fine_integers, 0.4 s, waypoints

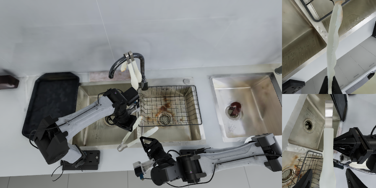R 63 -23 172, 61 63 -49, 43 27 86, 59. L 128 46 127, -42 -25 -87, -37 -83 42, 8. Camera 10 -13 885, 37 0 -93, -1 -100 -1
6287,-2319,17204,10593,22274,13633,5925,12763,4574,12673,26571,-6535,-5147,765

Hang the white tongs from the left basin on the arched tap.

7382,-2,16333,10551,22494,14019,5976,12723,4552,13036,26499,-6577,-5070,0
